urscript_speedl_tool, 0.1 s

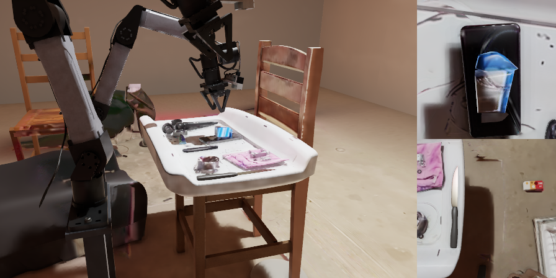R 20 21 681, 46 88 14, 29 1 -96, 92. L 31 224 1176, 18 98 6, 42 -2 -91, 61. Camera 345, 0 28 96, 100 1 0

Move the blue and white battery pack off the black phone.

speedl(in_tool([0.000, 0.000, 0.000, 0.00, 0.00, 0.00]), a=5) # right
rq_move(0) # right
speedl(in_tool([-0.002, 0.003, 0.002, 0.00, 0.00, 0.00]), a=5) # left
rq_move(89) # left
